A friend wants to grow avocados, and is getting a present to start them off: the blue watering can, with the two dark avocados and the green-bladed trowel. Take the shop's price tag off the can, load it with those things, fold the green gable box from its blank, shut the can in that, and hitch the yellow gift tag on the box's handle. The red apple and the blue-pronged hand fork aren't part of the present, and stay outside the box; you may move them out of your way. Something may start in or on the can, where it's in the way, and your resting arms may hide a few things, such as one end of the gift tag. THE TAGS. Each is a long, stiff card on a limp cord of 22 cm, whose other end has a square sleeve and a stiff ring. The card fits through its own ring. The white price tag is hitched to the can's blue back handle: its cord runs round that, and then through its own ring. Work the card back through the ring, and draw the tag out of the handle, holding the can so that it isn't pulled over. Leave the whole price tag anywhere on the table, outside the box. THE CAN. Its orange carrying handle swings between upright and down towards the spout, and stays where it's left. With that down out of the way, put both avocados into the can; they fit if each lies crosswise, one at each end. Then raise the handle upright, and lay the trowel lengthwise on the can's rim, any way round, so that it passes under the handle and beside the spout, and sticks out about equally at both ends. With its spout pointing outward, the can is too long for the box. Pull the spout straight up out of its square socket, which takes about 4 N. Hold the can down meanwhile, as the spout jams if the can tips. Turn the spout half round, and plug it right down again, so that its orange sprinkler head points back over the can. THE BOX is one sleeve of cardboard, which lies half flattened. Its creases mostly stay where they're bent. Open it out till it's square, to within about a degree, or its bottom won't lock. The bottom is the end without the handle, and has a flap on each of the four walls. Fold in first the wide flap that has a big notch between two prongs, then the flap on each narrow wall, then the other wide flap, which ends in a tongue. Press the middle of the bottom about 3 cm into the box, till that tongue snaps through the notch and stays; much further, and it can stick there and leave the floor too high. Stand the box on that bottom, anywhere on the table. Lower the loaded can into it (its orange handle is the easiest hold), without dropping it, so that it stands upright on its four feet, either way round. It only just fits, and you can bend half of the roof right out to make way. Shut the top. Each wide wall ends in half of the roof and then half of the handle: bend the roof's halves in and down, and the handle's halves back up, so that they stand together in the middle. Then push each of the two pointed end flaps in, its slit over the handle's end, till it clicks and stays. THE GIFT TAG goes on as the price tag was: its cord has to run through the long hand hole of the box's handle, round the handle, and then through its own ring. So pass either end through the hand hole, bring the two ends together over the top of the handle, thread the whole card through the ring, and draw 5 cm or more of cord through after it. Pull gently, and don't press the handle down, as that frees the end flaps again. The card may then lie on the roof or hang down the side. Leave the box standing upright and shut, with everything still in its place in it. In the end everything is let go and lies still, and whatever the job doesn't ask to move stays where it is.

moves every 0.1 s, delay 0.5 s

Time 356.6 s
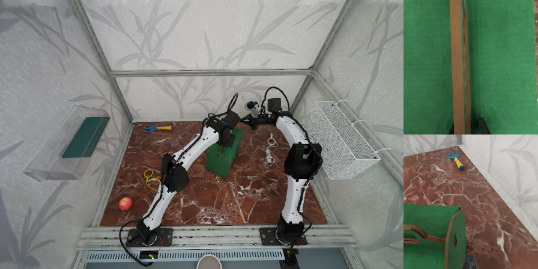C550 R558664418417542536539500592000 L537673386520589541588501453017

L498494499
L498494499
L498495499
L498494499
L498494499
L499493500502500499500
L498492500504499498500
L498491501506499497500
L499490502507499496500
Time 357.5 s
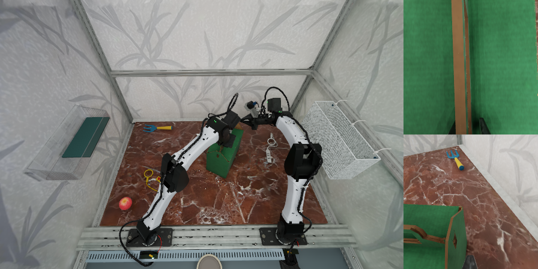C550 R558664418417542536539500592000 L537673386520589541588502453017

L502490504506500496500
L504491505505500497500
L505491504504500497500
L504491504503500498500
